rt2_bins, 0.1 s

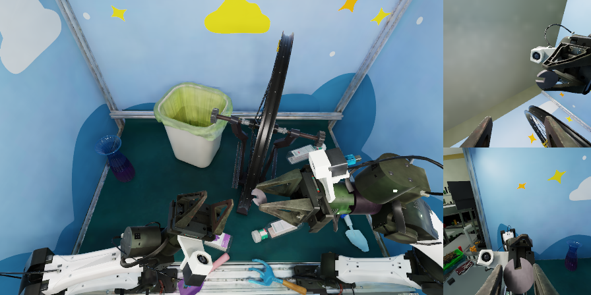R 56 -3 537, -2 100 8, 100 3 -8, 32. L 62 80 503, 16 -56 81, -3 -83 -56, 54. Camera -101 86 870, 61 -4 -79, -3 -100 3

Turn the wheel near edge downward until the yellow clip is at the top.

0 132 123 122 122 111 124 177 136 126 136 126 144 128 89
